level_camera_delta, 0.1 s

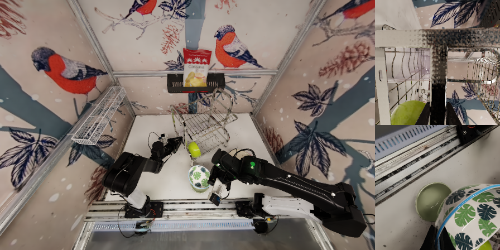R 108 617 145, -47 88 -4, -78 -40 48, 5. L -50 651 419, 69 10 72, 8 -100 6, 19. Camera 797, -1 77 64, 100 1 0

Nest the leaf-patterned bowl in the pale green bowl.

R502537512524495481495 L498501501500499500487
